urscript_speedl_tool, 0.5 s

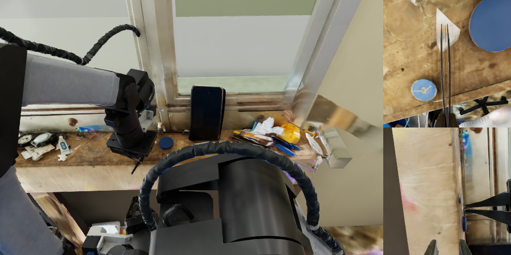R -125 529 247, -36 23 91, 6 -96 27, 23. L -133 512 367, 3 100 9, 96 -1 -28, 6. Camera 539, 0 73 68, 100 0 0

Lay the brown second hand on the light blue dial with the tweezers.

speedl(in_tool([0.000, 0.000, 0.000, 0.00, 0.00, 0.00]), a=5) # right
rq_move(194) # right
speedl(in_tool([-0.001, 0.001, 0.002, 0.00, 0.00, 0.00]), a=5) # left
rq_move(242) # left
